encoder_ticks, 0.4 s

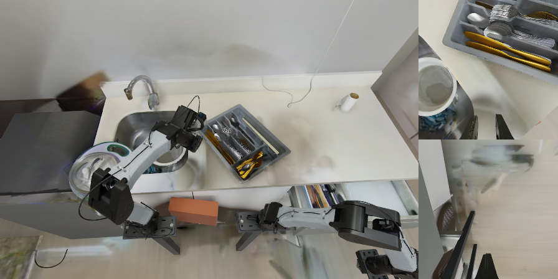R joints -117 128 83 -45 -1 -27, -178 -588 142, 2 -2 -100, -100 0 -2, 0. L joints -32 81 69 -48 3 5, 290 33 363, 39 -31 -87, -62 -78 0, 20. Camera -196 -1 1122, 55 -3 -84, -5 -100 0
717,3500,2989,1541,2031,1737,0,1679,2967,2828,1501,2085,2103,20

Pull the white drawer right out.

717,3516,2983,1543,2046,1737,0,1739,2927,2801,1479,2106,2138,21
